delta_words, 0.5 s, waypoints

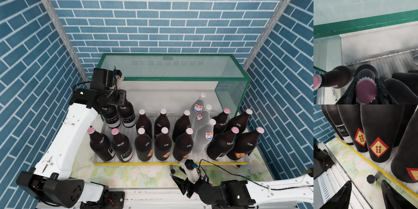R 105 660 150, -70 46 55, 68 20 70, 55. L -166 467 450, 14 69 71, 98 0 -20, 32. Camera 798, 1 76 65, 100 -1 0

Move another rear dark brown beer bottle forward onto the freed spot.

R up 1 tipaway 0 L left 2 up 13 near 38 tipaway 4 close 32
